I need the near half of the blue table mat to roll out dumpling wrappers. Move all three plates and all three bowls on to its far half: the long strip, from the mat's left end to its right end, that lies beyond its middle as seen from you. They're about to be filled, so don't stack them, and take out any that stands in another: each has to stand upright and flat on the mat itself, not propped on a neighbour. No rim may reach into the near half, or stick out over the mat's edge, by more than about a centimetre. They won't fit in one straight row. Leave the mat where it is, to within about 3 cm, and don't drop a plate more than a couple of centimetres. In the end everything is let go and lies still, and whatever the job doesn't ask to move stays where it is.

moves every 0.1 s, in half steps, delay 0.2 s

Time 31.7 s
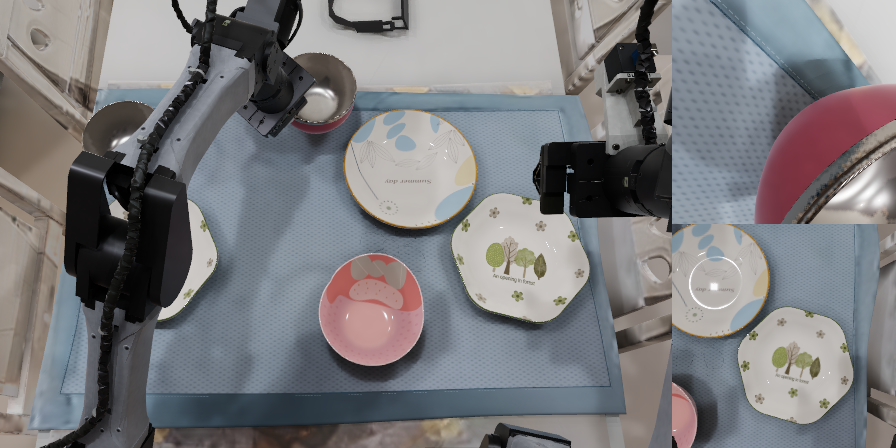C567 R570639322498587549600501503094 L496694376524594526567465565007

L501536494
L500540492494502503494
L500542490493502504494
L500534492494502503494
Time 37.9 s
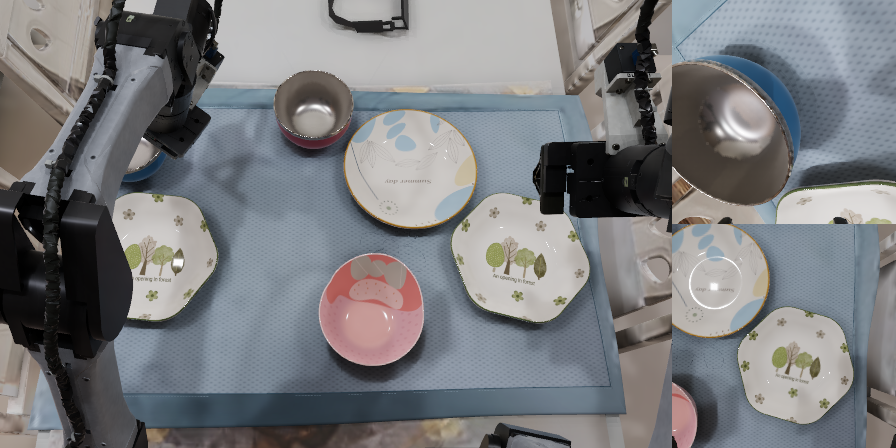C567 R570639322498587549600501503094 L450683358471594516581533452044

L500504500
L500504500
hold
L500504498
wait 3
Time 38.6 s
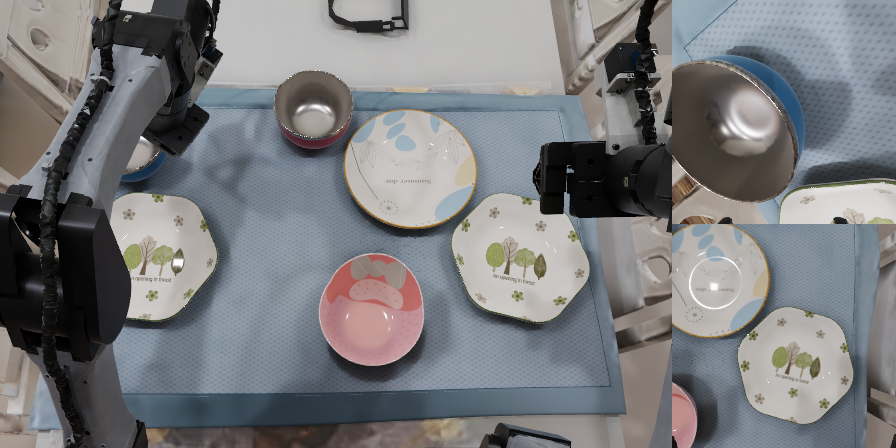C567 R570639322498587549600501503094 L450684358471594516581533452044

hold
L496522513504500499500
L492542524508500498500
L487558525506500499500
L486558523
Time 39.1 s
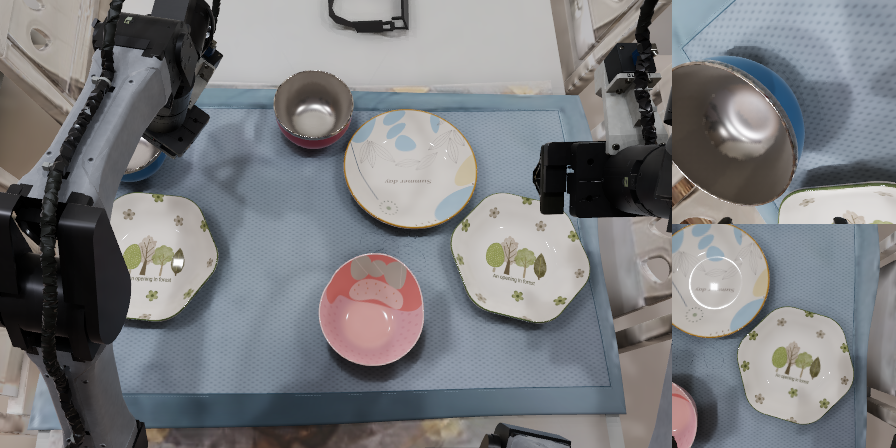C567 R570639322498587549600501503094 L449687359471594517581534452044

L490546520
L493546516500502498500
L494544513
L496546509
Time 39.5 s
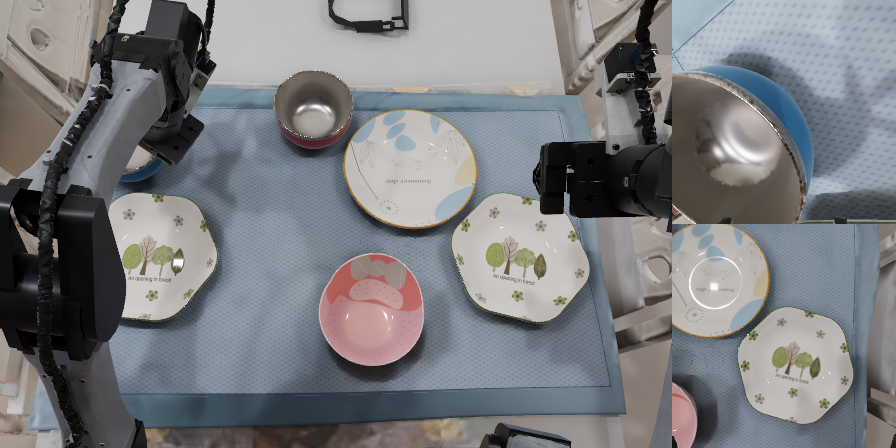C567 R570639322498587549600501503094 L447692360471594519581535454044

L499544504494502499500
L500544502492502500500
L501542504494502499500
L498544502494500499500
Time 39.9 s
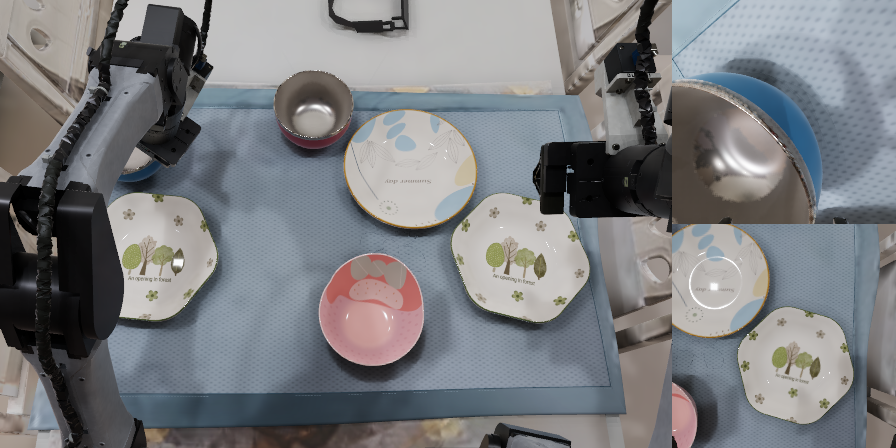C567 R570639322498587549600501503094 L446694361470594519581535453044

L498542500494500499500
L498542500491500498500
L498542498491500498500
L500538498491500498500
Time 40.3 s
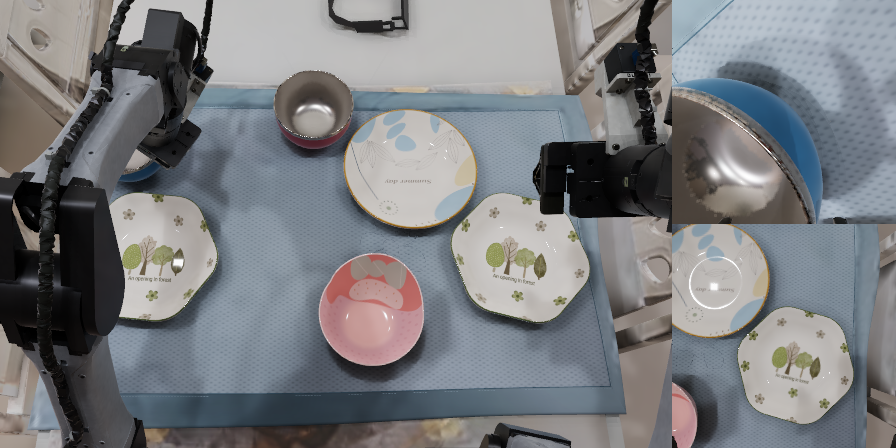C567 R570639322498587549600501503094 L445697361470594519581535453044

L502534498491502498500
L506530497493502497500
L506530497493502497500
L506530497493500497500
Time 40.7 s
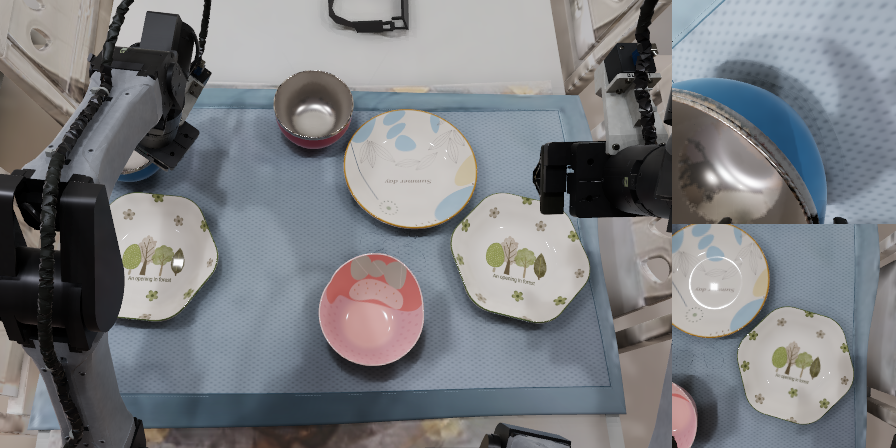C567 R570639322498587549600501503094 L445698361470594519581535453044

L506526499493500497500
L506522499494500499500
L504514499
L502502502
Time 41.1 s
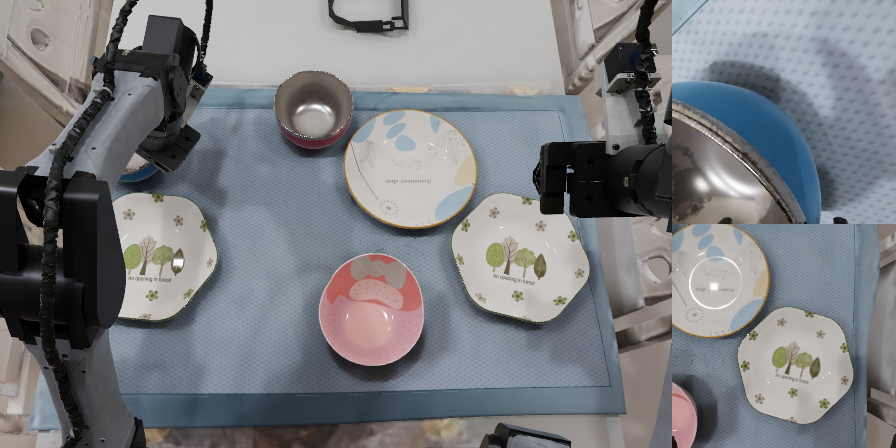C567 R570639322498587549600501503094 L445701361470594516581534452044

L503496504
L503496504
L503494504
L503496504
L501496504
L500496502
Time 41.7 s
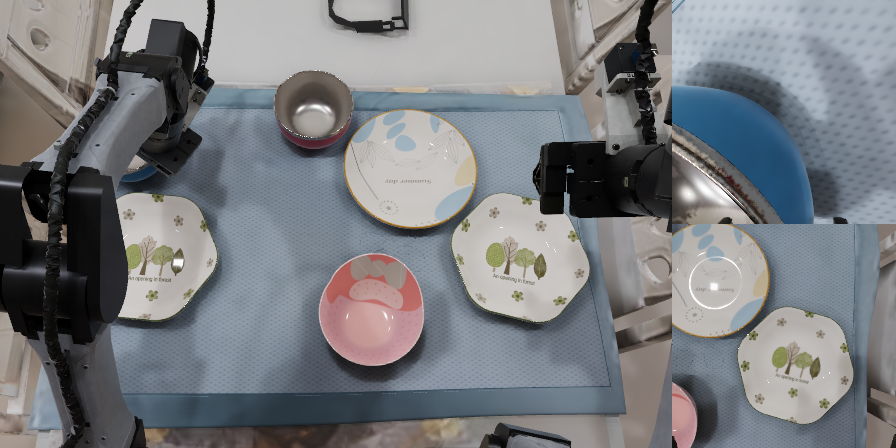C567 R570639322498587549600501503094 L445702361471594515581533452044

hold
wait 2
L504500499502500500476
L509502496502500500476
L507504495500500500468
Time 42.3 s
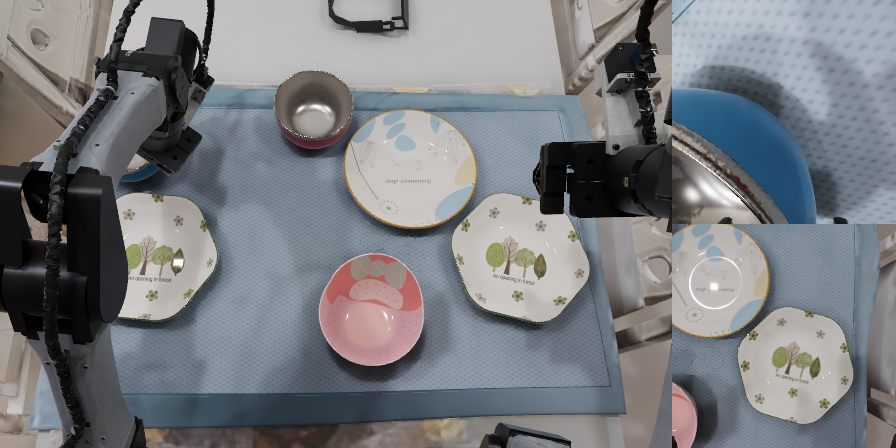C567 R570639322498587549600501503094 L445701361471594516581533452026

L507504493500500500480
L505502493500500500493
L502504491500500500494
L501502494500500500494
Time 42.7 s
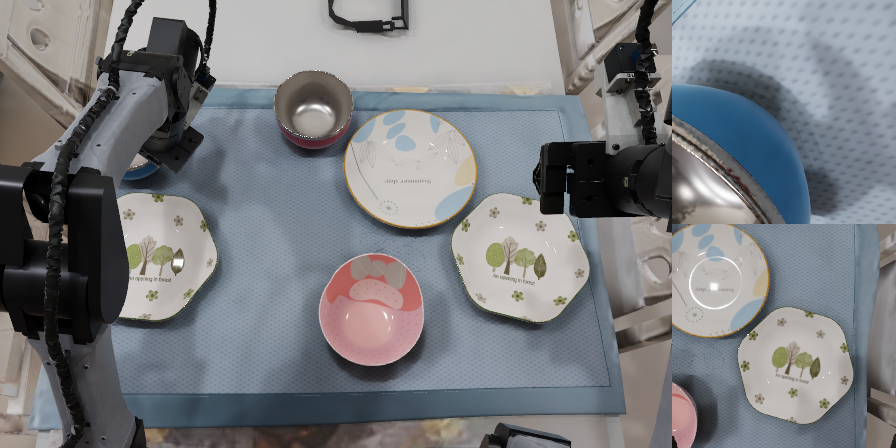C567 R570639322498587549600501503094 L446701361471594516581533452007

L500502492
L500502492
L501486484494504501494
L501470475486510501494
